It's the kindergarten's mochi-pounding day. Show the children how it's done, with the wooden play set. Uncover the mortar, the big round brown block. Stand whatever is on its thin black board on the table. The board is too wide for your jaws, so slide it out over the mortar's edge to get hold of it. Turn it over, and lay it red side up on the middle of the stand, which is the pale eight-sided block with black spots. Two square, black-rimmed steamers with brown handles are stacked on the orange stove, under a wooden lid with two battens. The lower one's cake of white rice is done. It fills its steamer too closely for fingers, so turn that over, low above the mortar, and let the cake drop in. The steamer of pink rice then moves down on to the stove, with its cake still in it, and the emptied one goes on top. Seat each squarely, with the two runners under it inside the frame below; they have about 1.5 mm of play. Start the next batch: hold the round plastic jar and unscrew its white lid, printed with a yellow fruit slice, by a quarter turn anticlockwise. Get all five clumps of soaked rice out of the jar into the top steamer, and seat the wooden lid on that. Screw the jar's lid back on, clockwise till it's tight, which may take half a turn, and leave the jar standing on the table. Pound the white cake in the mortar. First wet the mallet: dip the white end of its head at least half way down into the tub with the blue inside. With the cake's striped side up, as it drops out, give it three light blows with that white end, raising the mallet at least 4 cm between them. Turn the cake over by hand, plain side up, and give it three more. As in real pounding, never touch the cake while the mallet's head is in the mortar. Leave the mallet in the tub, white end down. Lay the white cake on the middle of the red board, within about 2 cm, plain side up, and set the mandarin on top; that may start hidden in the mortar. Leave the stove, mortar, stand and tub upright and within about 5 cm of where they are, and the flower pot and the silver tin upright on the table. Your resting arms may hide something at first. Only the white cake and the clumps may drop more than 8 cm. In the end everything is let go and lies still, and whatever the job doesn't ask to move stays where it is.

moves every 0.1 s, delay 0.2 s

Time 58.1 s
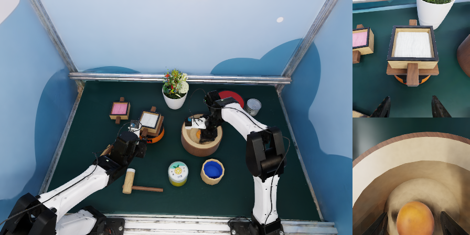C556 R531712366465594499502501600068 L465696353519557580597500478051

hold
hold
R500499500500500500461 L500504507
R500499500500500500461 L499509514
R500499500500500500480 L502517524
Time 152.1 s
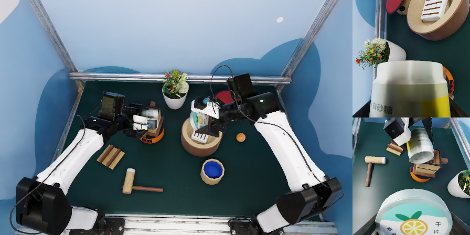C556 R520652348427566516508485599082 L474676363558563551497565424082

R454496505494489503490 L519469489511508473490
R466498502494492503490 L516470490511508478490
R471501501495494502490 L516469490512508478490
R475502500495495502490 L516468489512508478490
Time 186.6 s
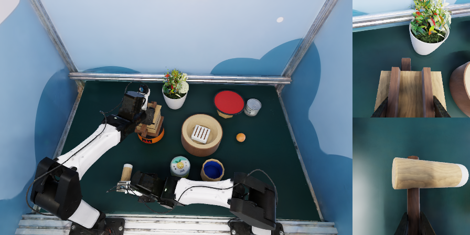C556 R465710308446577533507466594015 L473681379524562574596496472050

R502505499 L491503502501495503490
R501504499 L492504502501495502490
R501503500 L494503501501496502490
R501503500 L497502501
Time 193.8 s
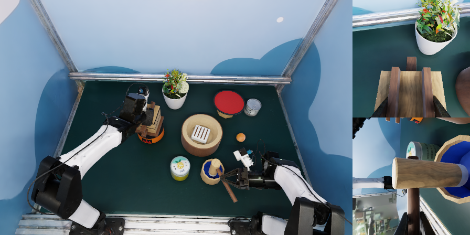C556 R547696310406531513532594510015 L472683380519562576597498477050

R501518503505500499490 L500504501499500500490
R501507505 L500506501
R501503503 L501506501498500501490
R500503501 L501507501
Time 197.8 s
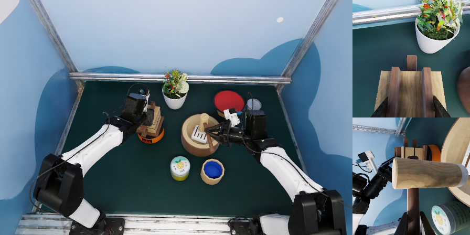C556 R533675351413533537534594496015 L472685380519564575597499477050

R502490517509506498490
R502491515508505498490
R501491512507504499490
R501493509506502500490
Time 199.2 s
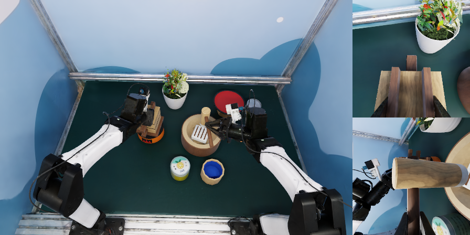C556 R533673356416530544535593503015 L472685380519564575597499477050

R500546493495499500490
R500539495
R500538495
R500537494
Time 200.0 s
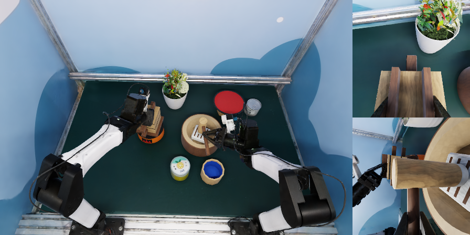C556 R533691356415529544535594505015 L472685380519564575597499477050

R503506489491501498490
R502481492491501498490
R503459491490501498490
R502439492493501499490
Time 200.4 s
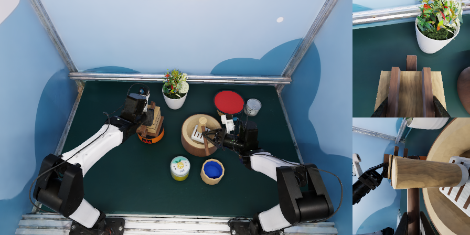C556 R533691356414527544534594508015 L472685380519564575597499477050

R502451491495501499490
R503475489492501498490
R503519488488501498490
R503545489487501498490
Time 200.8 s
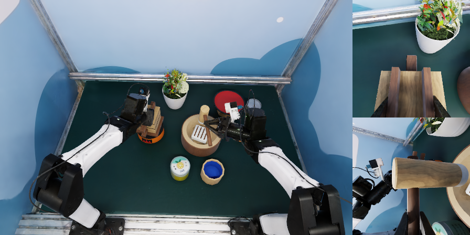C556 R532670357414526545534594511015 L472685380519564575597499477050

R503556491490501498490
R502551493491501498490
R502545495495501499490
R501539496
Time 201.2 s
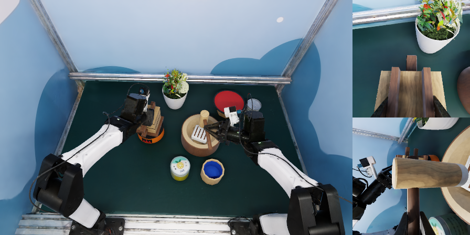C556 R533679355415531543535594502015 L472685380519564575597499477050

R501539496
R501540495
R501531496
R502531494
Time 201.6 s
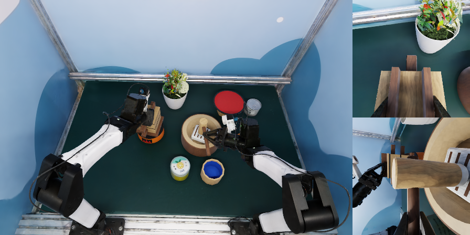C556 R533690355415532542535594500015 L472685380519564575597499477050

R503531492494501499490
R504531490492501498490
R504506491491501498490
R504481492491502498490
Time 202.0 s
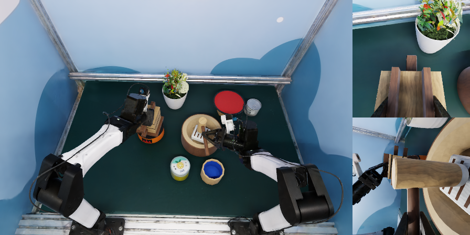C556 R532692356414527544534594508015 L472685380519564575597499477050

R504458491491502498490
R503439492494501498490
R503450493495501499490
R503475491492501498490
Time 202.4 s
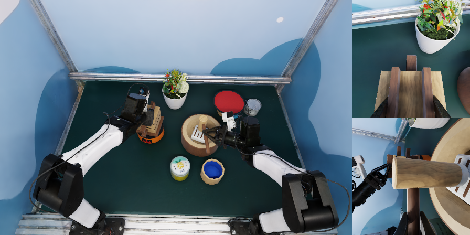C556 R532683356415528544534594506015 L472685380519564575597499477050

R504520488488501498490
R504546489487501497490
R504557490490501498490
R503551493492501498490
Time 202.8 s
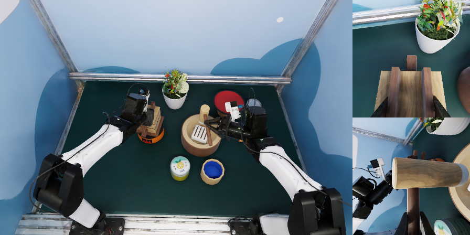C556 R532671356415528544534594507015 L472685380519564575597499477050

R503546495496501499490
R502539497
R502538497
R502538496
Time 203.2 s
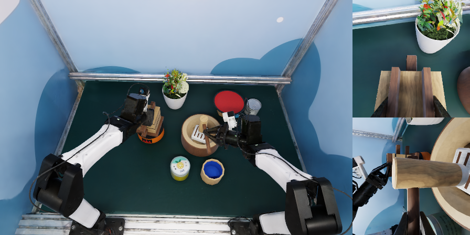C556 R533685354415533542535593499015 L472685380519564575597499477050

R502530496
R503531495
R503530494495501499490
R503529493493501498490
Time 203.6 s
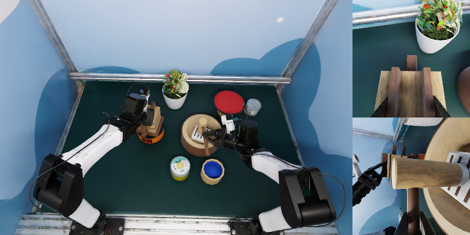C556 R533691355415529543534594505015 L472685380519564575597499477050

R503503493492502498490
R504478493492502498490
R504457493492502498490
R503440494495501499490
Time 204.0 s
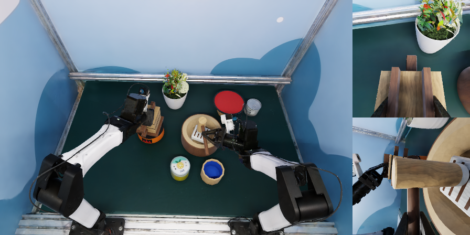C556 R532691356414527544534594507015 L472685380519564575597499477050

R503459494496501499490
R503489491492501498490
R504515490489501498490
R504519491489501498490
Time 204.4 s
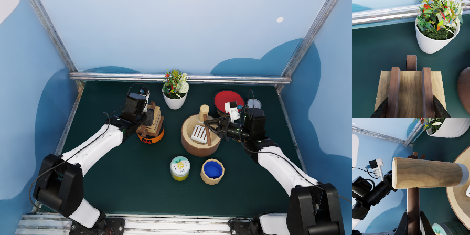C556 R532671358414525545533594511015 L472685380519564575597499477050

R503513494493501498490
R503511495495501499490
R503509496496501499490
R502506496
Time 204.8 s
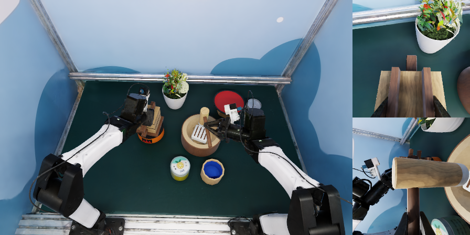C556 R533674356415529543535594504015 L472685380519564575597499477050

R501505497
R500503497
hold
R500498499
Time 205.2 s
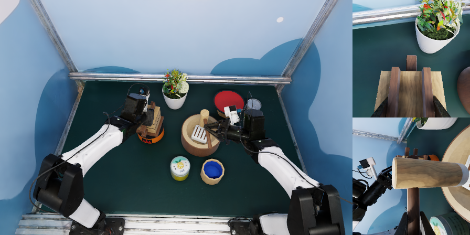C556 R533676355415531543535594501015 L472685380519564575597499477050

R500497500
R500497500
R500497500
R500498500
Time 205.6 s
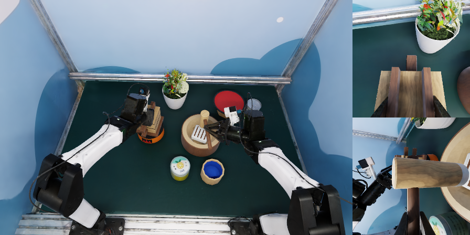C556 R533676355415532543535594501015 L472685380519564575597499477050

hold
hold
hold
R507488494 L500500500500500500526
R513477488 L500500500500500500526
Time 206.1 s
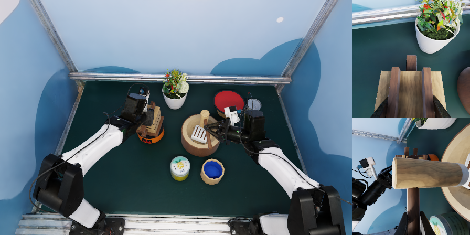C556 R533676355415531543535594501015 L472685380519564575597499477050

R517469478 L500500500500500500523
R515464472501497500490
R511465471500495500490
R510478465498493500490 L500486500501500499500
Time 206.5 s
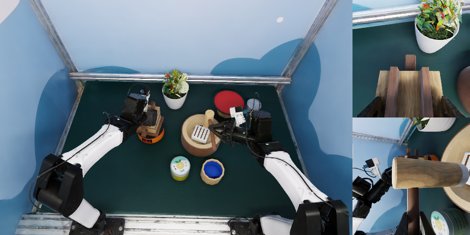C556 R537670351417531546536593501015 L472685380519564575597499476074

R511493459495491500490 L500472500
R508503464494492500490 L500469500
R506512462495490501490 L500462494503500498500
R505520459495489501490 L497463485
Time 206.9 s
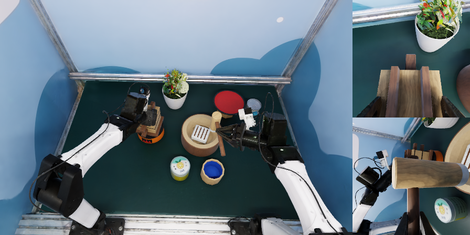C556 R542663342416531544536593503015 L472683380518565574597499476075

R505522462495489502490 L496466482
R503526462496489502490 L496468484
R501528462497488503490 L498473487502500499500
R502533459497487503490 L498480487
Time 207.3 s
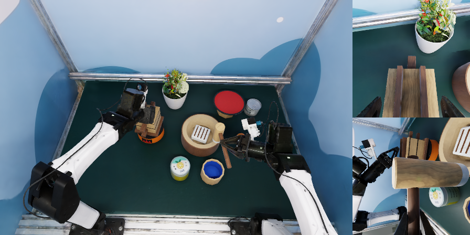C556 R545667332414533539537593503015 L471675377518565574597499477075

R500523467497489504490 L499483491
R500522467497489504490 L499485494
R499524465497488505490 L500485498503499498500
R501530461496488506490 L501486500504499498500
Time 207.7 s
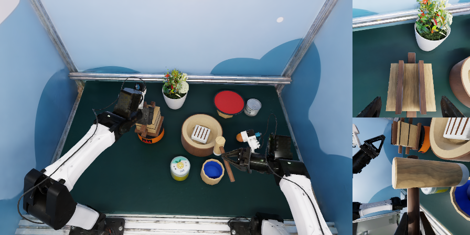C556 R547676323412535532539592505015 L470672373518566573597499476075

R499523468495490507490 L501485501504499498500
R498523469495491507490 L501485501505499498500
R497523470497492508490 L500485502504499498500
R497520474496494508490 L500488502504499499500
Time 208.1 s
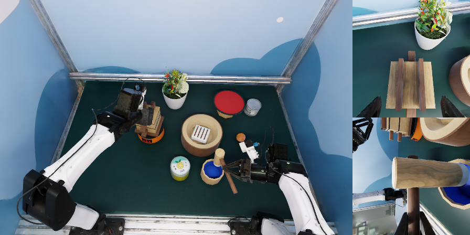C556 R548686316410537525540591508015 L470672372518567572597499476075

R496521480497495508490 L500493502
R495518488500496507490 L500499502
R495514493499498507490
R495512495499499507490
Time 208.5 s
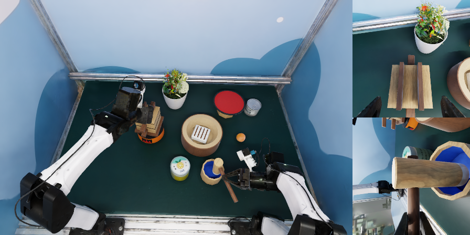C556 R549696310409537520539591511015 L470668372519564575597499477075

R495510497498499507490
R495510496496499508490 L500502501
R495509495495499508490 L500503500
R495504495496499508490 L500503500
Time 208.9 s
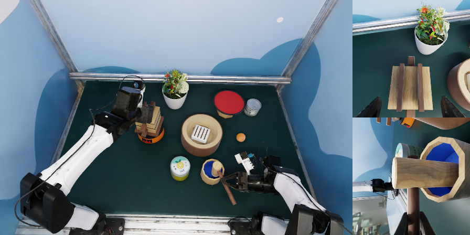C556 R549702310409537519540591515015 L470668373519563575597499477075

R495502494496500508490 L500504499
R495501494495500508490 L500504499
R495502494494500508490 L499504499
R495503494494500508490 L499504499
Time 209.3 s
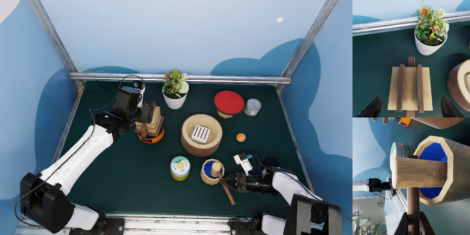C556 R549706310409537519540590517015 L470668373519563576597499477075

R495502494494500508490 L500504499
R495500492493500507490 L500504499
R495500491492500506490 L500504499
R495499490492500506490 L500503499
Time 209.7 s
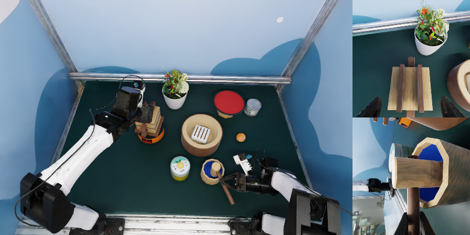C556 R549707311408535520539590518015 L470668373519563576597499477075

R495499490492500506490
R496499490491500506490
R496499491491500505490
R496499491492500504490
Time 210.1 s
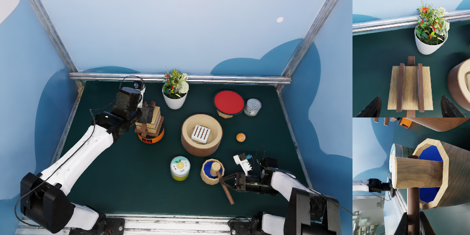C556 R548707311408534520538591519015 L470668373519563575597499477075

R497499492494500502490
R498500494495500502490
R499500496496500501490
hold
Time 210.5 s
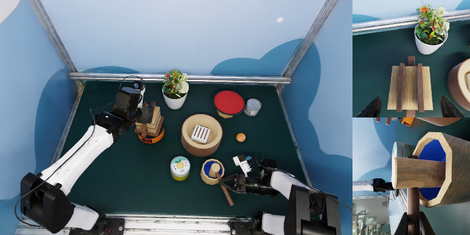C556 R547707310407531519534593514015 L470668373519563575597499477075

hold
hold
hold
hold
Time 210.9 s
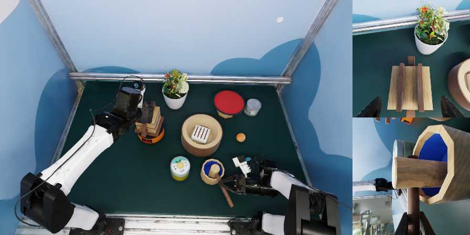C556 R547707309406530518532594511015 L470668373519563575597499477075

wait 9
R501501501501500499533
R501501501501500499533
R501500501501500499524
R500499502
R500499502
R500498502
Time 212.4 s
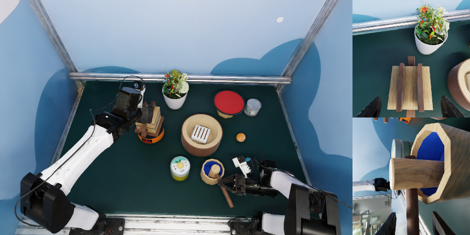C556 R547707309407531517533594511046 L470668373519563575597499477075

R509493503
R519487503502501499500
R526483502502502495500
R525481496502502492500
